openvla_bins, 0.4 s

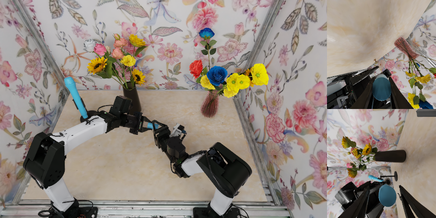R -39 85 853, -50 -65 58, 1 66 75, 65. L -63 81 859, 79 22 58, 21 -97 9, 28. Camera 870, 0 -65 -76

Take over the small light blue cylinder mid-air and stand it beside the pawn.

128 128 128 129 128 129 1 128 128 128 128 128 128 0
